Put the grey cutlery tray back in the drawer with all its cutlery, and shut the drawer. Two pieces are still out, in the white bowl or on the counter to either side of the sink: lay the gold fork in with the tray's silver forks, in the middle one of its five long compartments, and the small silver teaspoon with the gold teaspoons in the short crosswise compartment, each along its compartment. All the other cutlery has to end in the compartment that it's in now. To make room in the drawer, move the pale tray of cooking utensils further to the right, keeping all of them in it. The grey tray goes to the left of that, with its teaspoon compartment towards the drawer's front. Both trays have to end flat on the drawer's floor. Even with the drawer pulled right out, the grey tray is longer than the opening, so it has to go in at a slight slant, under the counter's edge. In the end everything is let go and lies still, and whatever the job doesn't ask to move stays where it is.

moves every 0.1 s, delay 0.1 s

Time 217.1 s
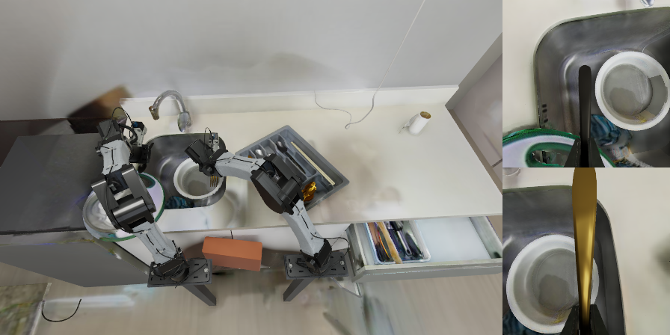C557 R464721400493576565600507503011 L401708396507585553600497491007

R537470504495483500490 L544489489501496502493
R536471503495483500490 L542490489501496502493
R536471502495482500490 L539491489501496502493
R537472500494482500490 L524492491501496502493
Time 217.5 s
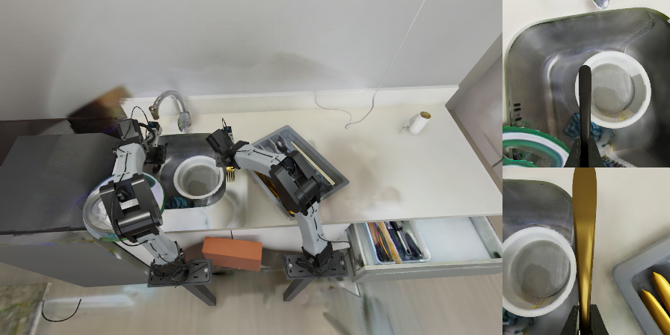C557 R480717401488582557599504515011 L417705393507585553599498490007

R537473499494482500490 L511494492502496502493
R537473499495482501490 L503496493501496502493
R537473499495481501490 L503497493501497502493
R537474499495481501490 L503495494501498502493
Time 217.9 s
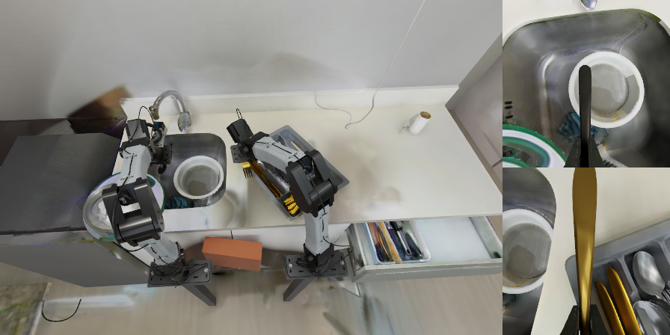C557 R495714402484587546596503527011 L419705393506585553600498492007

R536473499496481501490 L504495494502498502493
R534474500497481502490 L504495494502499502493
R533472501498481503490 L504495494
R533471504500481504490 L504495494
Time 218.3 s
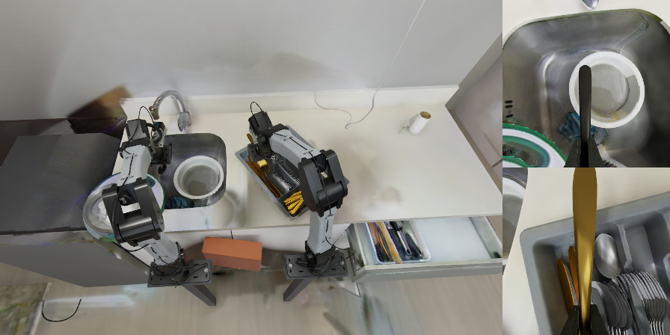C557 R508715400484592534593503537011 L419705393506585553600498493007

R532470507501482504490 L504495494
R518469507504486505490 L504495494
R514472508505487506490 L504495494
R514476506504489505490 L504495496
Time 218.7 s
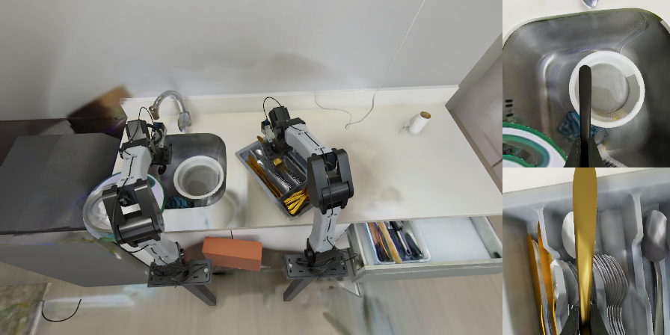C557 R520715400481595526588504548011 L420704392505584554600499493007

R516477506504490505490 L502497498
R513478507505492505490
R509479506504493505490
R507480505504494505490
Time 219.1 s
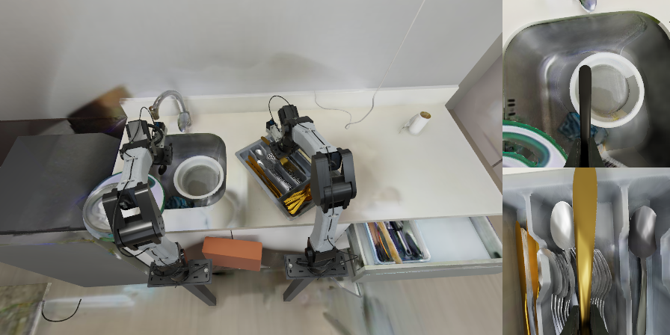C557 R526714400480595523585505553011 L420703392504584554600499493007

R506481506504494505490
R506482506504495505490
R506483505503495505490
R506484505503496505490
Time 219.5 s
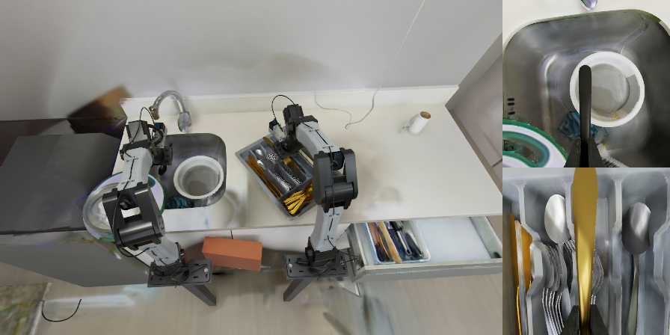C557 R529714401479595522583505555011 L420704391504584554600500493007

R505484506503496504490
R503484506503496504490
R500485506503497505490
R499486505503498505490
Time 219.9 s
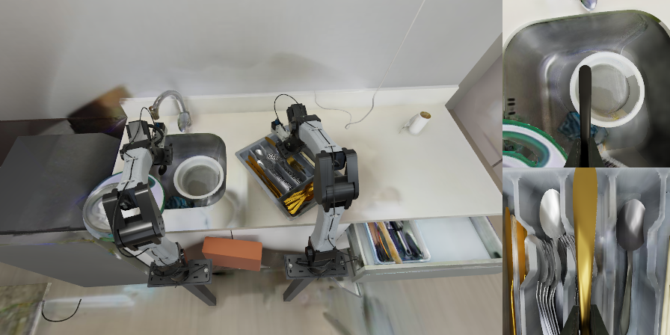C557 R531714401479595522582505557011 L420704391504584554600500493007

R498487505502498505490
R498487505502498505490
R498487505502498505490
R498486505503499505490
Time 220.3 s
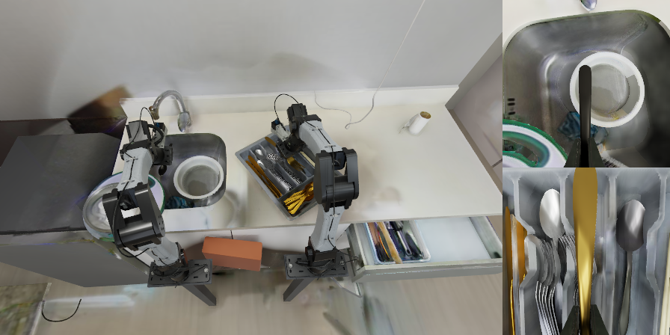C557 R531714401479595522582505558011 L420704391504584554600500493007

R498486505503499505490
R498486505503499505490
R498486505503499505490
R498486505503499505490
R498486505503499505490
R498486504503499504490
R498489503502499503490
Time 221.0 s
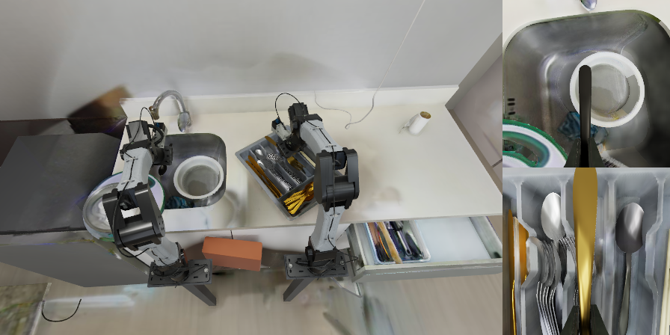C557 R531713402476594523581507558011 L420704391504584554600500493007

R499492501
R500493500
R500494500
R500494500
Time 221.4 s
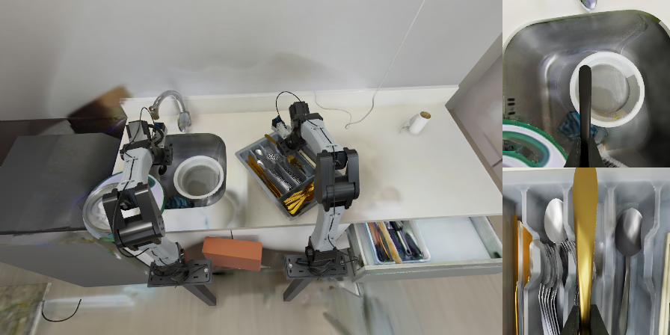C557 R531712402475594523581508558011 L420704391504584554600500493007

R500494500
R500494500
R500494500
R500495500
R500496500
R500496500
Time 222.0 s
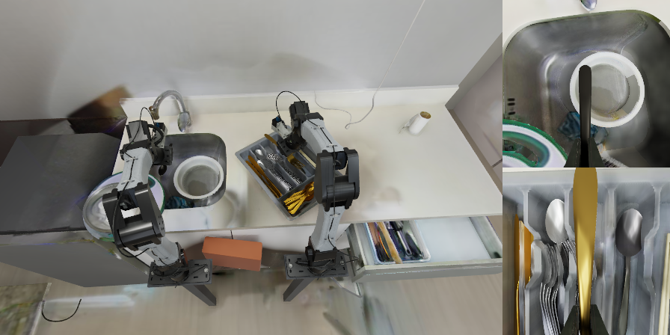C557 R531712402474594523581508558011 L420704391504584554600500493007

R501496500
R500496500
R503506497
R504517494501498500490
R506525491
R506530486
R504525489
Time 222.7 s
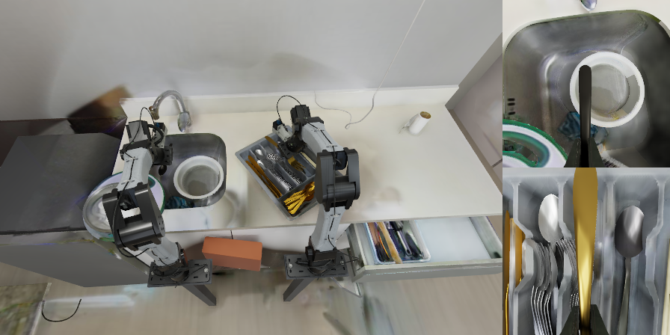C557 R532717402474594524580507559011 L420704391504584554600500493007

R502521490
R501519492
R501520493
R501516493
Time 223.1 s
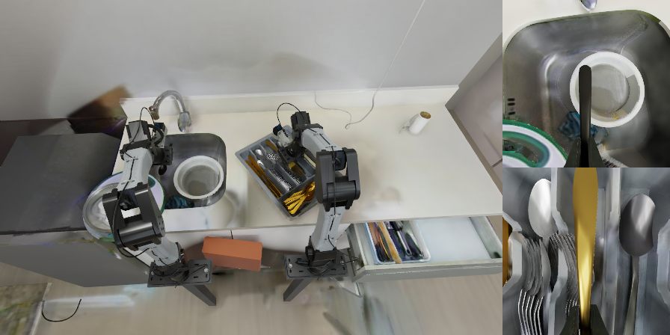C557 R532722401474593525580506560011 L420704391504584554600500493007

R502514492
R501512492498499500514
R501512493498500500514
R501511493498500500511
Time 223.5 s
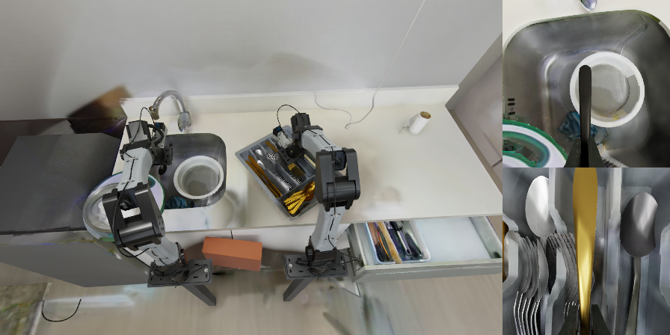C557 R532723401473593525580507560023 L420704391504584554600500493007

R502511492
R502511492
R502511492497500499500
R503495493
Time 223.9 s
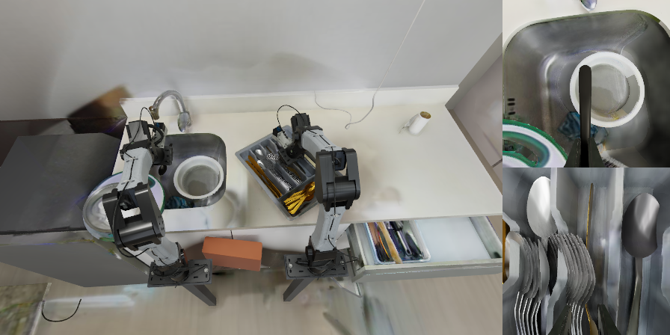C557 R532723401473593525580507560024 L420704391504584554600500493007

R503480492
R505465494
R507453499504501500500
R507456499505501500500
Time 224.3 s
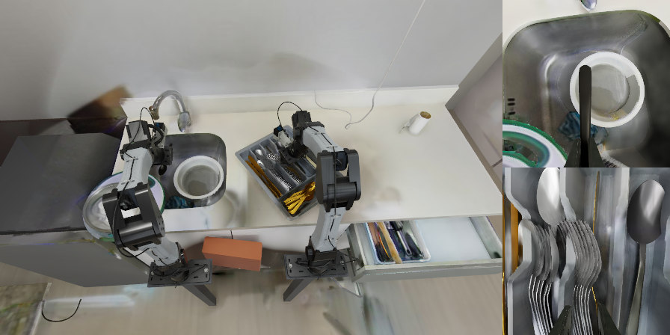C557 R534716397474594520580510560024 L420704391504584554600500493007

R515470492503508500500
R523485483499515500500
R531496475496520500500
R535507468494523500500
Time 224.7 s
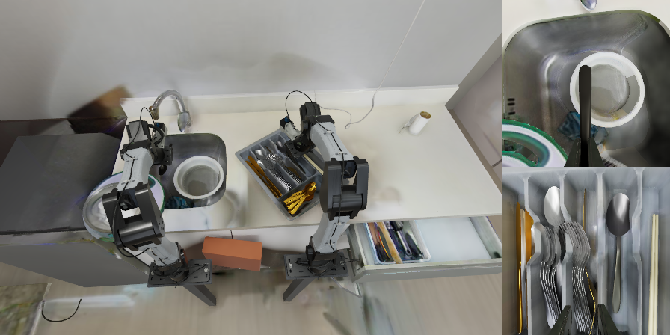C557 R539706395475593526585508552024 L420704391504584554600500493007

R537513466493523500505 L512500497500502500493
R537514466493524499505 L524500495500504500493
R537512468494524499500 L535499492500506500493
R537512468494523499500 L537499492500506500493
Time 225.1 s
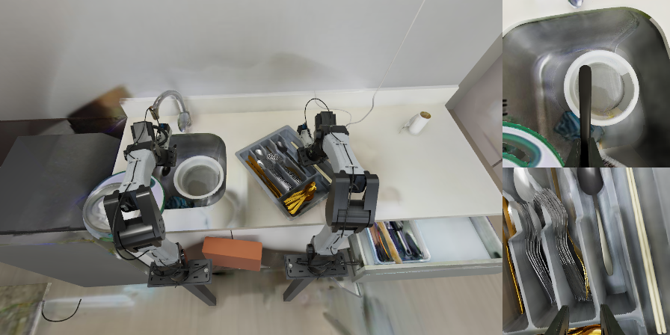C557 R550707385480594527595512530028 L427704390507584554599499488007

R537512468494523499500 L538499491500506500493
R536514466494523499500 L537501491500506500493
R535514465493523499505 L537501491500506501493
R536514464493523499505 L537501491499505501493
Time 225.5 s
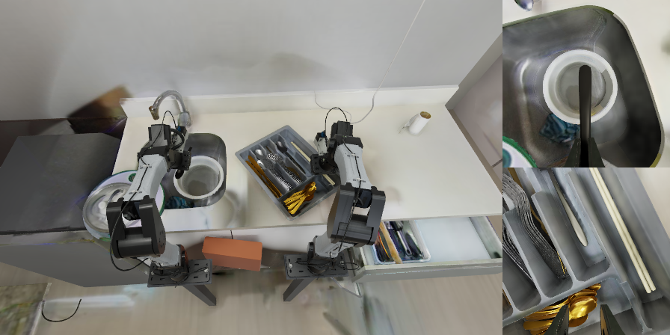C557 R561708378484595528599513510029 L440703387512584554598500479007

R536515465492523500500 L537500491499505501493
R535515464492523500500 L536501491499505500493
R534515465492522500500 L535502490499505500493
R533515464493522500500 L535502490499505500493
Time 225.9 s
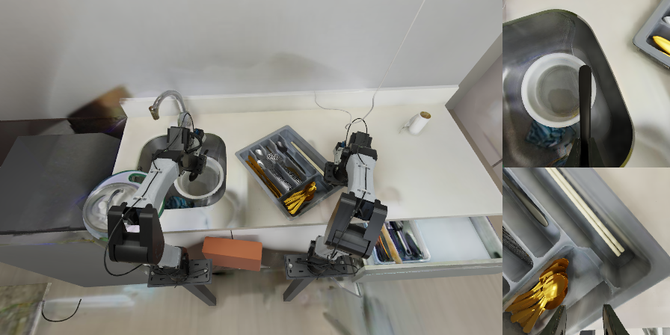C557 R573710368490596527598515485032 L454703383518583552595499469007

R533515464493521500500 L536502490499505501493
R532515463492521500500 L536501491499504501493
R531515464492521500506 L536502491499504501493
R531515464492521500506 L535501492500504501493
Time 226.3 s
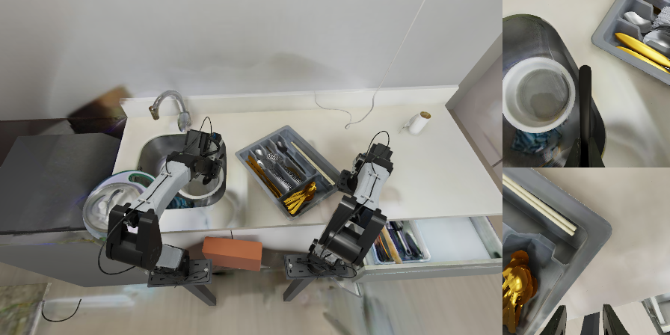C557 R586711358496597525590515459036 L470703379523584550591499459007

R530515463492521501500 L535501493500504501493
R530515463492521501500 L535501494500504501493
R529516463491521502500 L536502495500504501493
R528517463491521502500 L537502498500504501493
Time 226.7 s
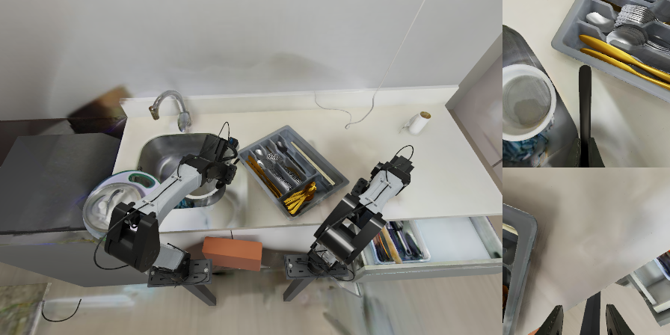C557 R596712349500597524580514441038 L482703374527583548587500451007

R528518464491521503500 L538502499499504501493
R529517465491521503500 L539499501500505501493
R530515466491521503506 L541496501501505500493
R533512468492520501506 L541497501501505500493
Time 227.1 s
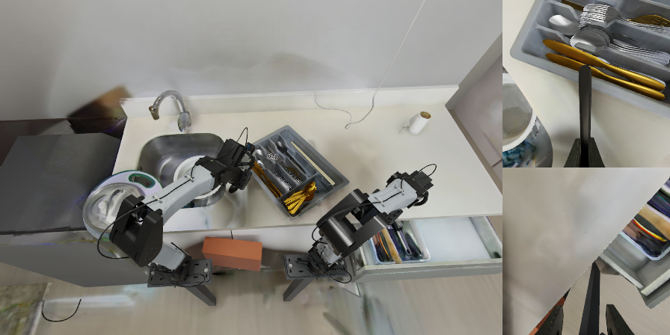C557 R606716338502598518564513424039 L495704370531584544583500444007

R535509469493521500500 L542497501501505500493
R535510469493521500500 L542498501501505501493
R536510470493521500500 L542498501501505501493
R536510470493521501500 L542498501501505500493
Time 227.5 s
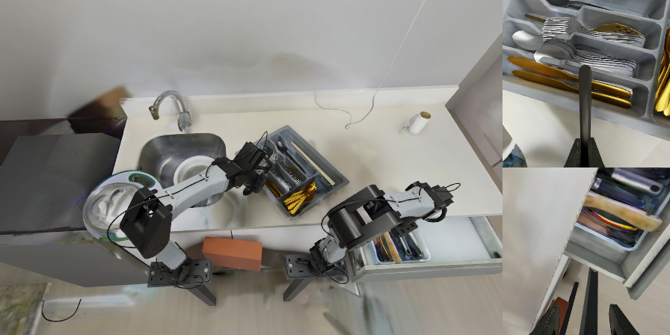C557 R616718329503599512545510411043 L509704367535584541577500436007

R535512469493522501505 L542499500501505500493
R534514468493523501505 L543500500501505501493
R532518468492524501500 L544501501501505501493
R531521468492524501500 L544503502501506501493
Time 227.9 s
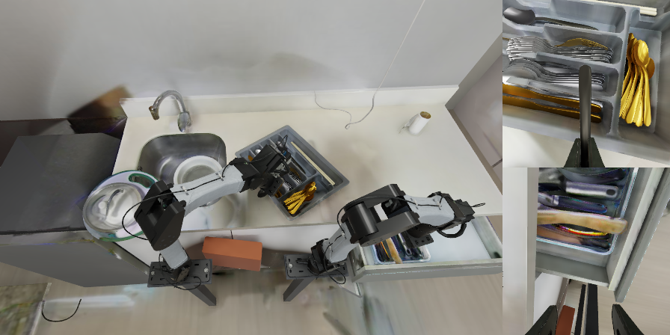C557 R629721318504600507521506402048 L525703363539584538570500429007

R528526469493517502500 L543506503500506501493
R525528469494510503500 L542507503500506501493
R515522478495505503500 L529506504500504501493
R511522481496501503500 L526507505500504502493
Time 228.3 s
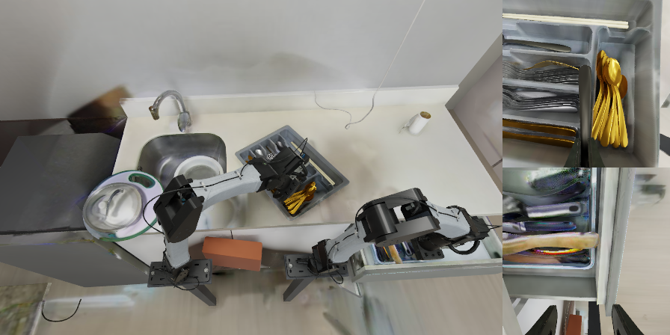C557 R636727311502600504506503400048 L536704362542583536565500424007

R511522484496499502500 L526507506500505501493
R511524483496499503500 L528509505500506501493
R506520486496499503500 L521510503500505502493
R505517488497499502500 L519508504500505502493
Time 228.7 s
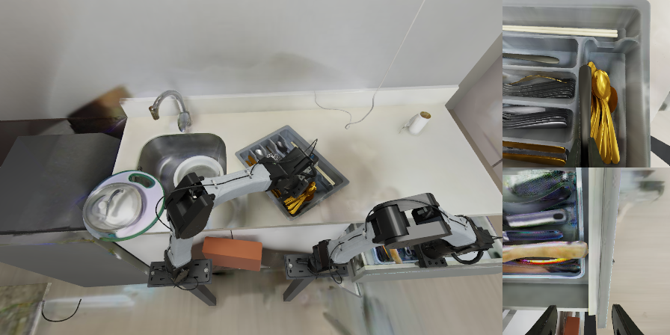C557 R640732306500600503505503400048 L543705363543583535563500422007

R505516489497499501500 L518507505500505501493
R505516490497499502500 L517507504500505502493
R503516491497499502500 L515509503499505502493
R503515491497500502500 L515509502499504502493
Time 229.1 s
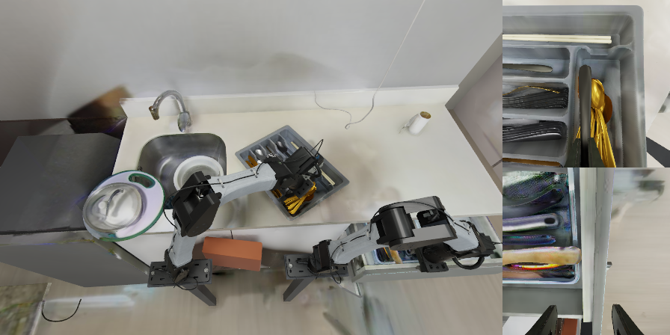C557 R642736304499600503506503400048 L548706363544583534560500420007

R502515491497500502500 L514509503499504502493
R502515491497500502500 L513509502500504502493
R502513492497499502500 L511508502500504502493
R501511494497499502500 L509507502500503502493
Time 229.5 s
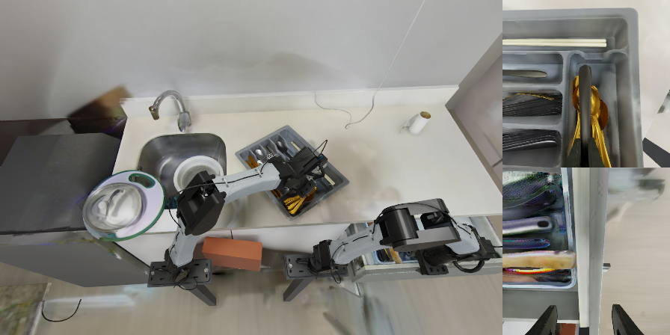C557 R642738302498600503506503400048 L550707363545583533559500419007

R500509495497500501500 L508506503500503501493
R499508496497500501500 L506507503
R499508496497500501500 L506507503
R498508496497500501500 L506507503
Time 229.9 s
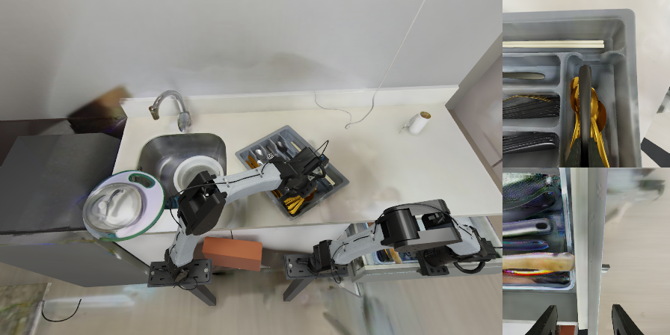C557 R643738302498600503506503400048 L550707363545583532558500419007

R498508496497500501500 L506507503
R498508496497500502500 L506507503
R497508496497500502500 L506507503
R498508495497500502500 L504507502
R498508495497500502500 L502504501
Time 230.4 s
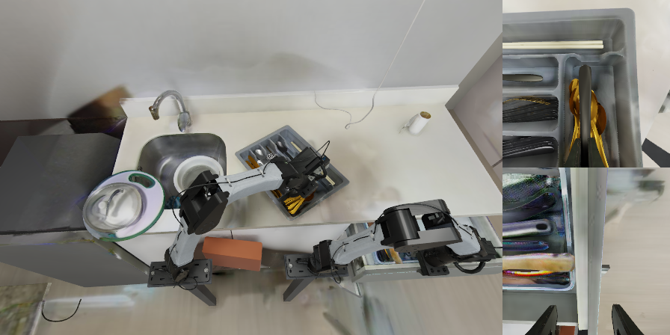C557 R643738302498600503506503400048 L552709364545584532557501418007

R498508496497500502500
R497508496497500502500
R497509495497500502500
R497509495497500502500
R497508495497500502500
R497508496497500502500
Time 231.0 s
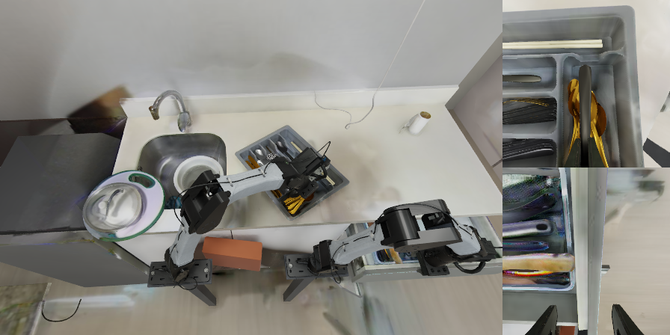C557 R643738302499600503506503400048 L552708364545584531557501418007

R497508496497500502500
R497509496497500502500
R497508496497500502500
R497508495497500502500
R497508495497500502500
R497508496497500502500
R497509496497500502500
R497508495497500502500
R497508495497500502500
R497518493497500502500 L500509498
R498527491497500502500 L500519495
R495533491497500503500 L499527493
